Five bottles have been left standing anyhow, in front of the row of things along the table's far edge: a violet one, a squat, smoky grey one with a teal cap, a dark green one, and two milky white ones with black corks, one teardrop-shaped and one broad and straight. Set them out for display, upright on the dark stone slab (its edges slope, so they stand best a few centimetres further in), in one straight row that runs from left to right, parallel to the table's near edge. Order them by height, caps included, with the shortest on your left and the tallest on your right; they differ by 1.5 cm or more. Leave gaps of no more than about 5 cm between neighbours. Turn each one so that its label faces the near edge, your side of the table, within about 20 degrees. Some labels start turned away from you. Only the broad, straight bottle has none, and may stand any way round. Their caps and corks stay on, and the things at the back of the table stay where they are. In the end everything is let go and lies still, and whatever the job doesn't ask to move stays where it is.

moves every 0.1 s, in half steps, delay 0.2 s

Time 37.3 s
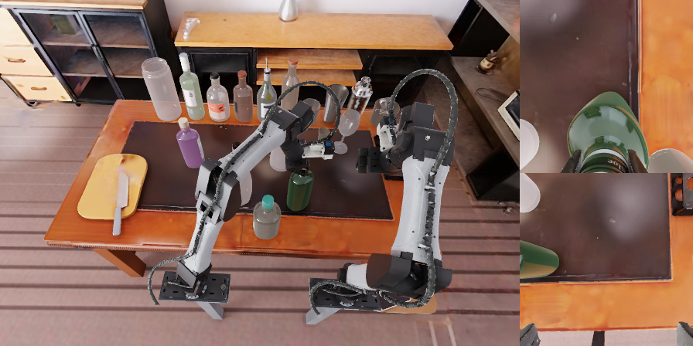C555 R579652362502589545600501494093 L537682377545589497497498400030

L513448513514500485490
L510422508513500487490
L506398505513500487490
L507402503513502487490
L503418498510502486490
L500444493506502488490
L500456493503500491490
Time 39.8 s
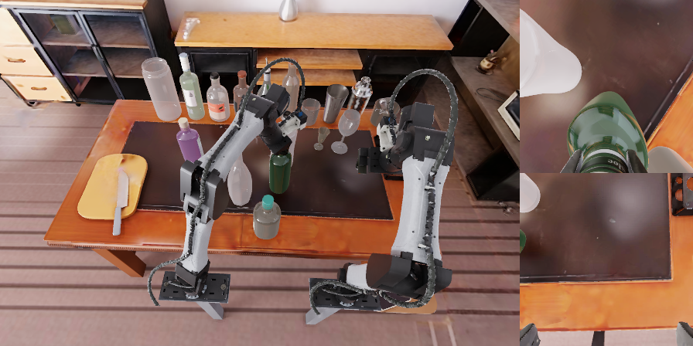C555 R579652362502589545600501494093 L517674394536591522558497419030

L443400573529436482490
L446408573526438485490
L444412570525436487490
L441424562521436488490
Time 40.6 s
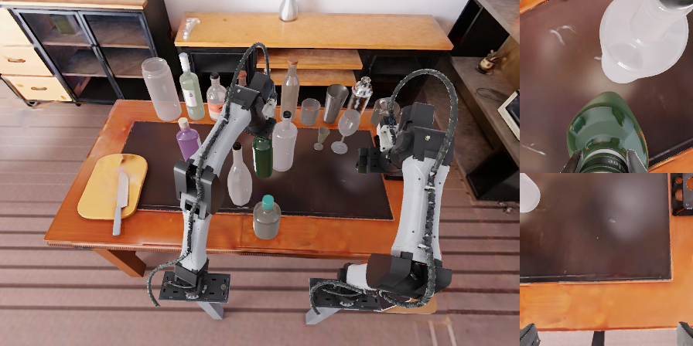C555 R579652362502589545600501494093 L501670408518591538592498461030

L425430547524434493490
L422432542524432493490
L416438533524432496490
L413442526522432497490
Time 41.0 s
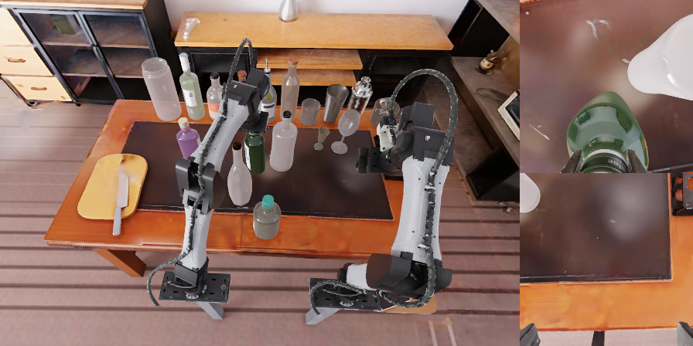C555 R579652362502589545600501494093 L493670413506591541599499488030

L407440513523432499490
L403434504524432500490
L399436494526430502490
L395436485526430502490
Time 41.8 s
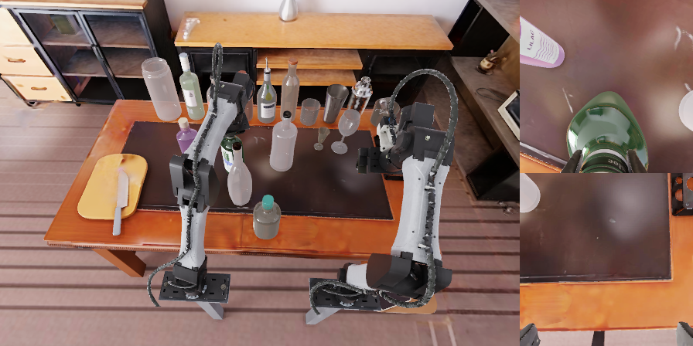C555 R579652362502589545600501494093 L473675412482593533592503540030

L391422454528432510490
L393428450527434511490
L399432448526438514490
L409434449525444515490
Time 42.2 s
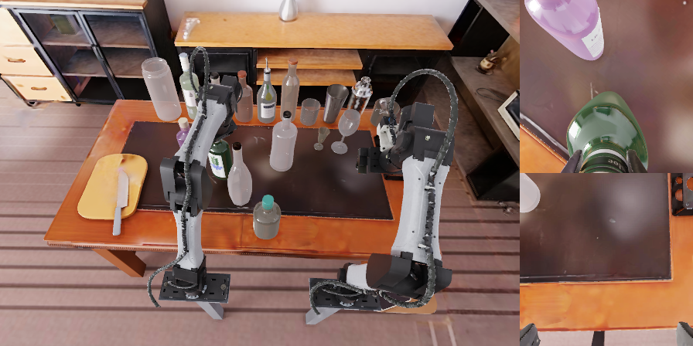C555 R579652362502589545600501494093 L460674406471592527574503567030

L426430459525456515490
L433432466525462515490
L437434468523466513490
L439438467522468514490
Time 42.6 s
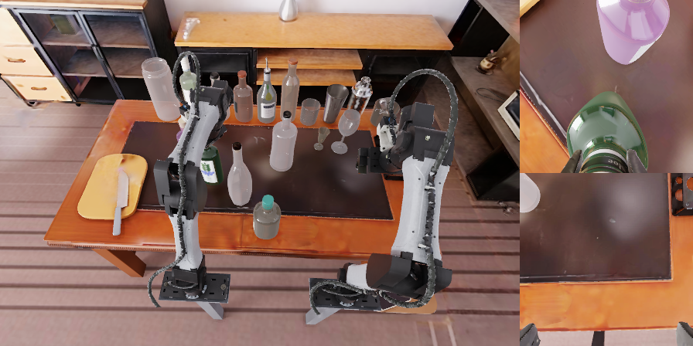C555 R579652362502589545600501494093 L452675401465591521559504581030

L445434472520474515490
L447438476521478517490
L449440479523480516490
L449444482526478516490
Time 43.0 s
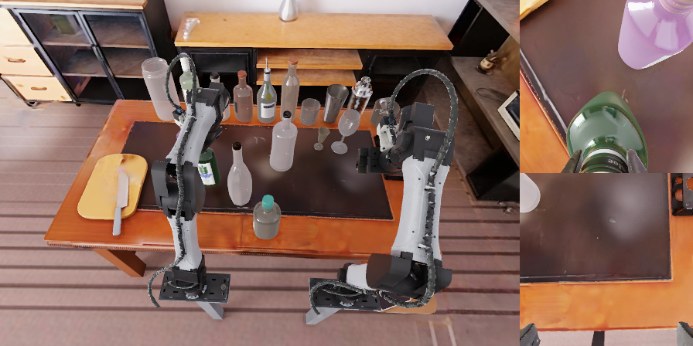C555 R579652362502589545600501494093 L449676399463591518552504585030

L449444486526480516490
L452444494526482516490
L456440496526486516490
L459436497526488516490
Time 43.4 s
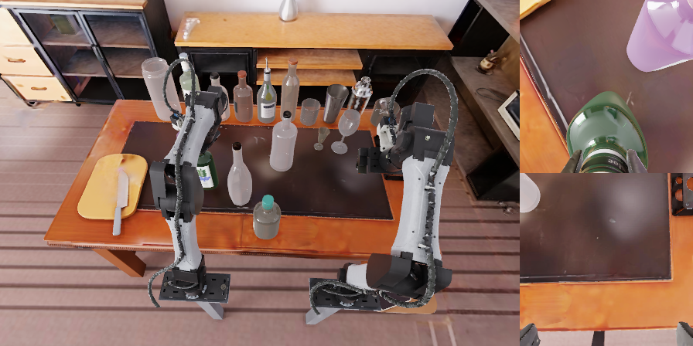C555 R579652362502589545600501494093 L448678397462591516547504588030

L461434496524488517490
L461430493523490516490
L460430491523490516490
L460430491523490516490
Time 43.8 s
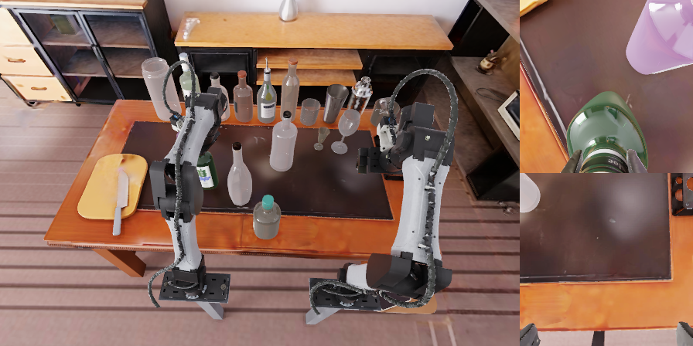C555 R579652362502589545600501494093 L447679397462591516546503589030

L460430491523490516490
L462430490521490517490
L462430490521490517490
L455432485521492517490
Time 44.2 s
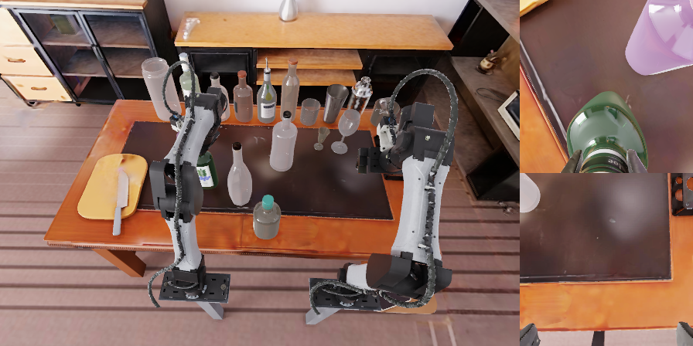C555 R579652362502589545600501494093 L447679398462591517546502589030

L450434481519494516490
L448438477519496516490
L448442477519496516490
L457448483519498516490
L463452489517498515490
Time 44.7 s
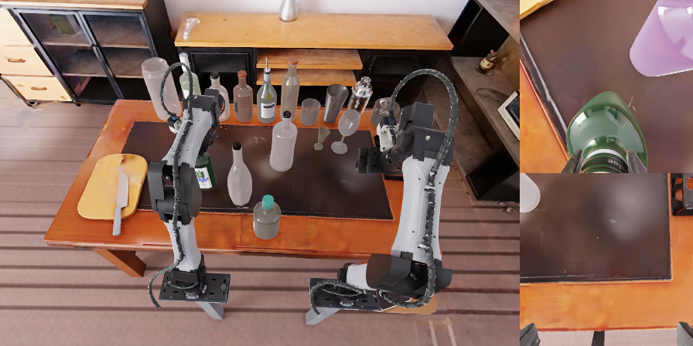C555 R579652362502589545600501494093 L445680395462591516545503589030

L471458493513496513490
L475462493511496509490
L475458493511496509490
L474456494511496509490
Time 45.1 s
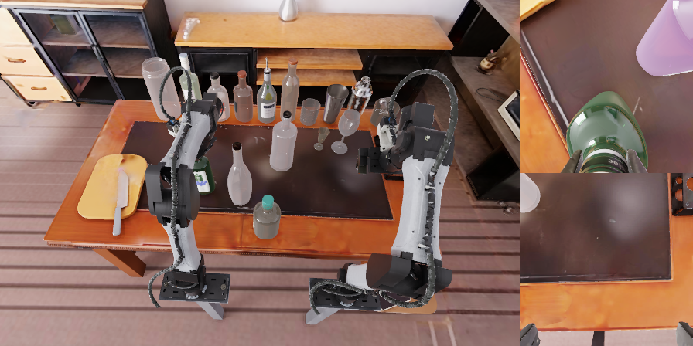C555 R579652362502589545600501494093 L444682394462591516546504588030

R478500503500496500500 L474456494512496511535
R456498506502492499500 L474456494512496511535
R430498507503488501490 L474456494511494509529
R418496508504488499490 L473460489510494510500
R429494505506494501495 L475464488507494510500
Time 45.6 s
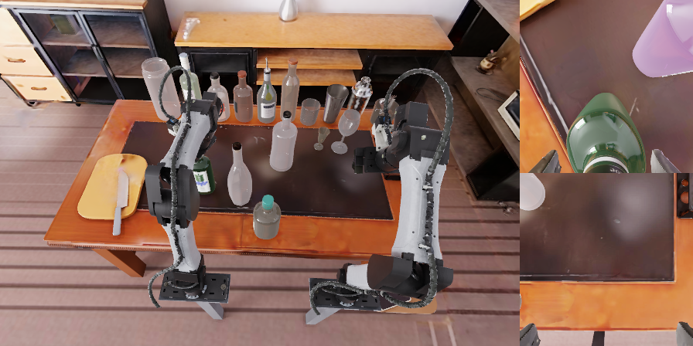C555 R575652363500589545600500498091 L445681395462591518547503588063

R431492506507496500492 L481452484508496512500
R431492509507498500492 L488438482508500512500
R422492510507494500500 L495428479509502513500
R450494508506500501500 L492432478508500512500
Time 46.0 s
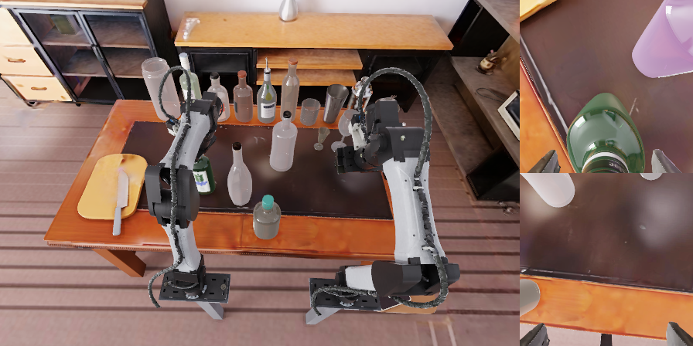C555 R559652365495589546600500509077 L444680395462591518547502588064

R450494512506500501500 L497426468509506513508
R441494516506498501500 L499418460509508516508
R420492518507492500500 L504406453511512519500
R441488516508496502500 L497418461510510518500
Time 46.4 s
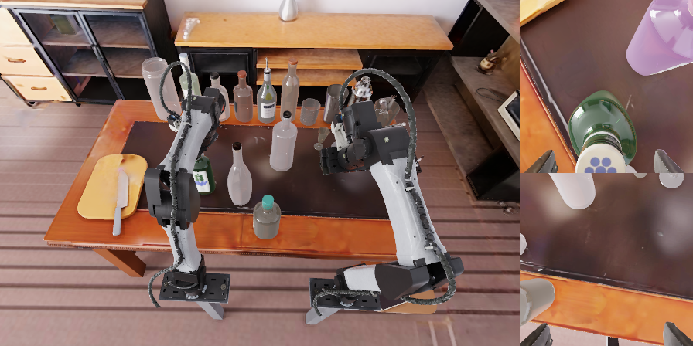C555 R550651365493588547599500514077 L447676394462590521549501587069

R445484519509498503500 L474434448511512519505
R438482519509496503500 L453450435510516522505
R420482521509492503500 L444454422513520525500
R439488517508494502500 L452454448515514521500
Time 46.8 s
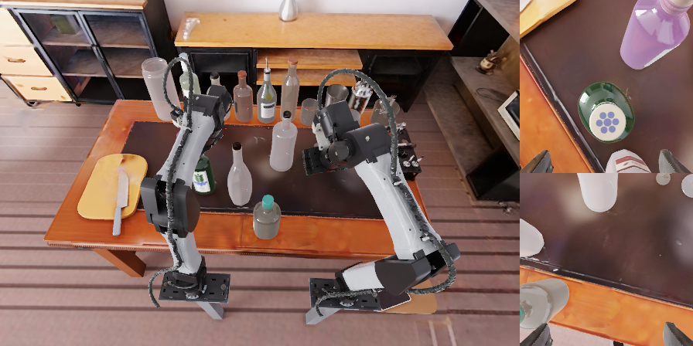C555 R538651366489587547598500522077 L449668387460587528558501581075

R442490518508498502500 L447458454518514522500
R436486520508498502500 L439470454518516522500
R415486522509492503500 L431478438516520523500
R438490519508496504500 L445468455516514520500
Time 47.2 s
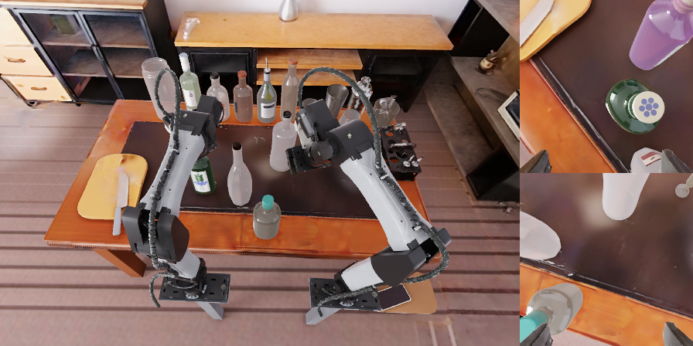C555 R528651367486587548596500528077 L445665379459584536566500575075

R442490518507496503500 L454460461520518518500
R435484518508494504500 L457466462518520519500
R420482518509492503500 L452474451515520519500
R414488516508488504500 L451468446520524518500
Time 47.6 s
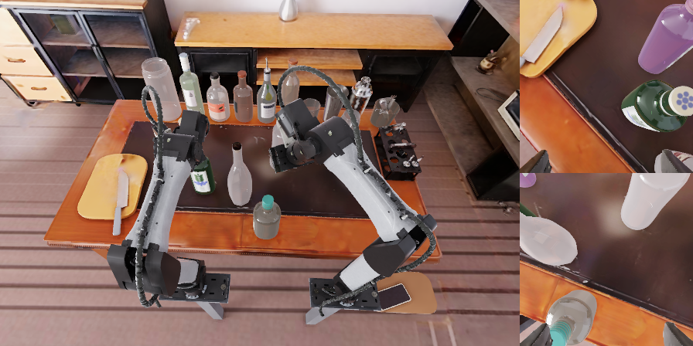C555 R516650369482585549594500534077 L438664370458578546574500568075

R417486513509488503500 L453466450521526517500
R436484513508492504500 L464474462517522515500
R440484512508494504500 L472474470515522514500
R449488513507496503500 L478478479512522511500
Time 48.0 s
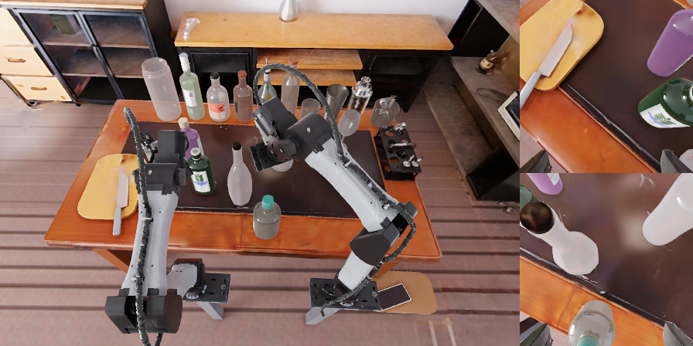C555 R504650370478585548591500542077 L431661362459573555579499561075

R452490511506496501500 L477482477512518511500
R465496509 L486480483511514509500
R475500510 L492480488511514509500
R480502509 L490480490512512506500
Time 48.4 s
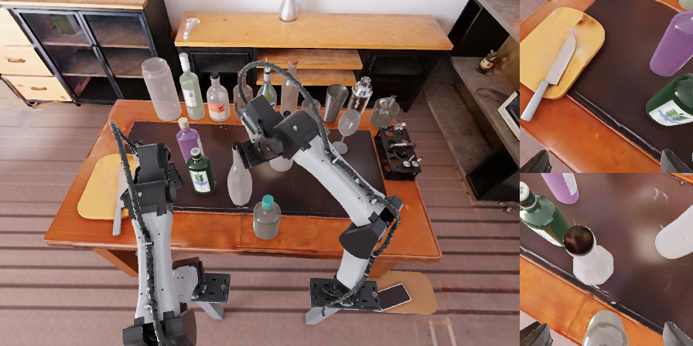C555 R494648372474583549589500546077 L427660356461569562584499554075

R478502510 L485482486512508506500
R477504509 L487482487512508506500
R483504507 L493482493510508508500
R487506509500506500500 L493482493510506508500
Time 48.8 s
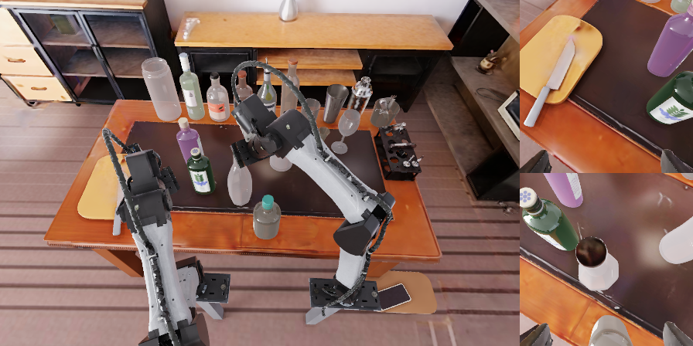C555 R492649373474583550588500547077 L425659354463566565586499550075

R488508511499508498500 L492482491510506508500
R488508511499508498500 L489480488512504506500
R492508506499506498500 L492480491510502508500
R496506501 L496482498509502506500
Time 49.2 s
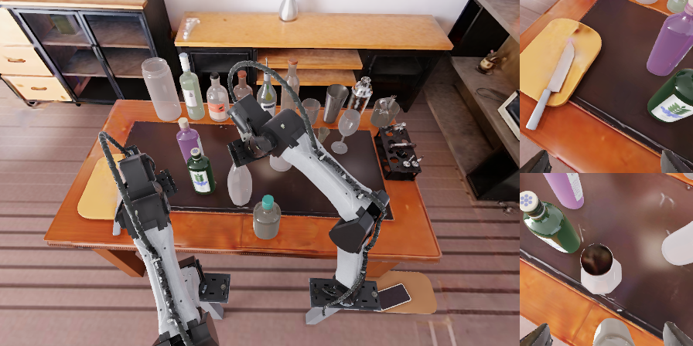C555 R490650374474583550589501546077 L425659353464565567588499548075

L497484499509502506500
L496484501509500506500
L494484499509498506500
L493484497509498506500
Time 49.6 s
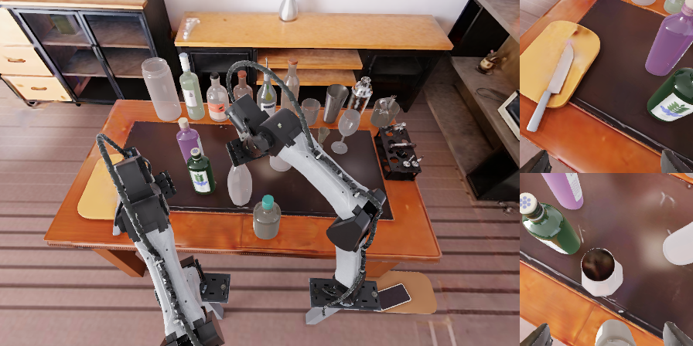C555 R489650374475583549589501545077 L425658352466565568589499546075

L493484497509496506500
L493484497509496506500
L492482496509496506500
L491482497509496506500
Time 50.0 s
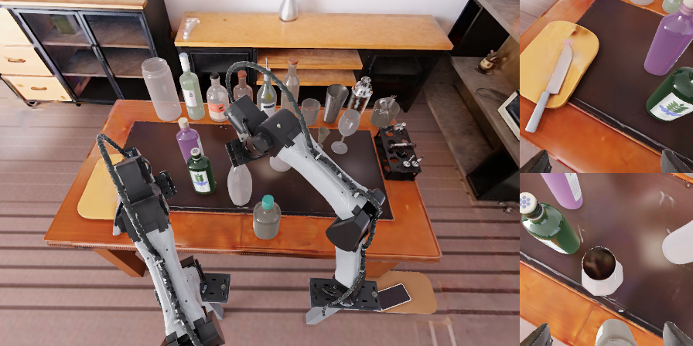C555 R489651374476583550590500544077 L425658352466565568589499545075

L492482496509496506500
L493482497509496506500
L493482497509496506500
L493482497509496506500
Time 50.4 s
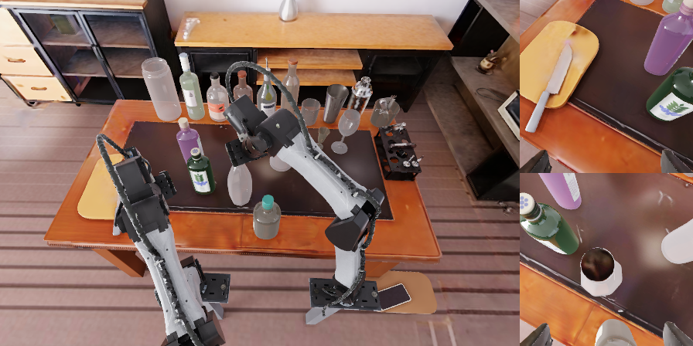C555 R489651374476583550590500543077 L425658352466565568589499545075

L493482497509496506500
L493482497509496506500
L493482497509496506500
L492486498506496505500
L492492498502496503500
L494498499
L494498499
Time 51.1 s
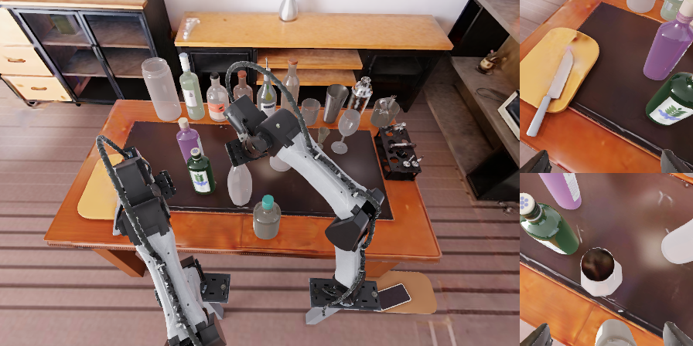C555 R489651374476583550590500543077 L425656352465562571589499545075

L494498499
L494498499
L494498499
L494498499
R488516511 L494498499
R476532519501498502500 L497498499
R465556531498496501500
R460574540497492499500
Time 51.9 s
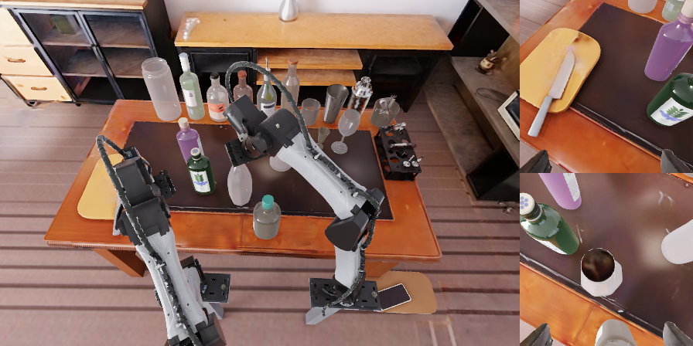C555 R488651375476583550590500543077 L424656352464562570589499546075

R463566538497492499500
R469564540498492501500
R475560541499492503500
R482554541499494503500
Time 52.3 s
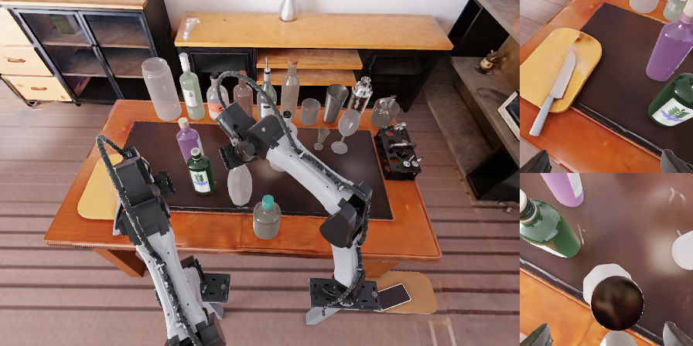C555 R483663379476585547589499546077 L424656352464562570589500546075

R484550540499494503500
R489532527499494503460
R493518515499496503460
R498508508499496503460
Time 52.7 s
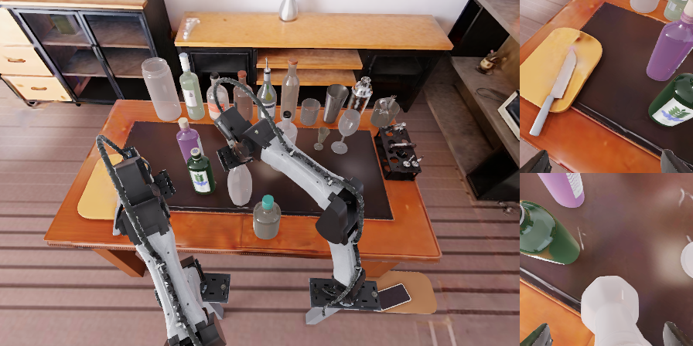C555 R480670384475585546588500547057 L424657352464562570589499547075

R499508506499498503463
R499508506498496501471
R499508506498496501472
R499508506498496501472
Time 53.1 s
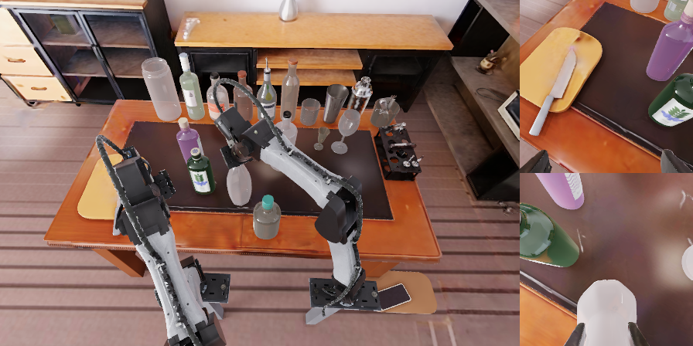C555 R480670384475585547588500547029 L424657352464562570588499547075

R493482515508498509490
R487456523516498516490
R487430523520500518490
R488404521522500521490
R490384521522500521490
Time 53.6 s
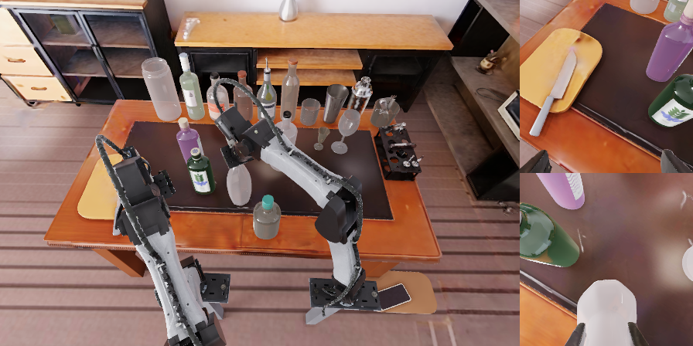C555 R480670384475585547588500548029 L424656352464562570588499547075

R491364518522500521490
R492376517522502521490
R497402514520502518490
R502432511517502515490
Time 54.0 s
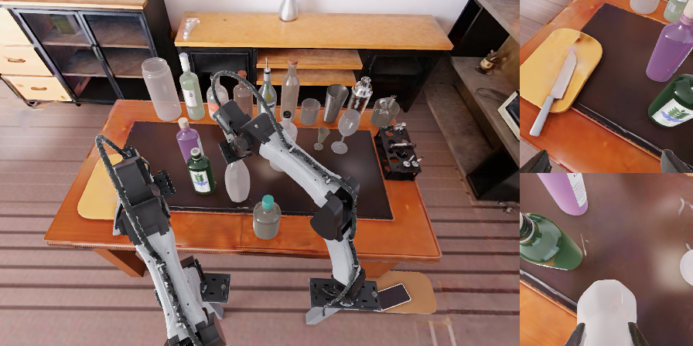C555 R479661386472583549588501548029 L424656352464562570588499547075

R502444511513502513490
R499442513516502513490
R495438518519502516490
R494432519520502518490
